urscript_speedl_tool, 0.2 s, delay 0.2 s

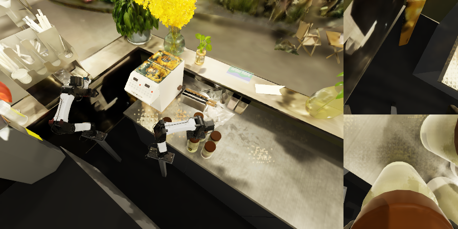R 173 1036 472, 0 100 10, 100 0 5, 82. L -643 944 819, 13 80 58, 99 -5 -14, 94. Camera 1226, 0 84 54, 100 0 0

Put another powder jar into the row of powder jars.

speedl(in_tool([-0.005, 0.001, 0.001, 0.01, 0.01, 0.00]), a=5) # right
rq_move(88) # right
speedl(in_tool([0.000, 0.000, 0.000, 0.00, 0.00, 0.00]), a=5) # left
rq_move(0) # left
